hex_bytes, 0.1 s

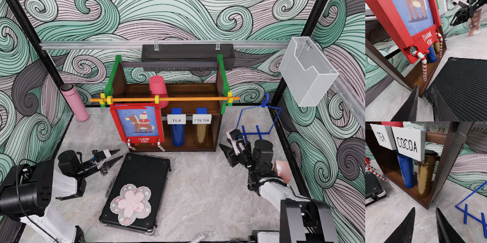R 167 708 489, -52 30 80, 81 -10 57, 40. L -272 745 465, 81 11 58, 49 41 -77, 26. Camera 880, -1 76 65, 100 1 0

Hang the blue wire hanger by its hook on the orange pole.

88294D7F472F81685592B800800800800800800BC1
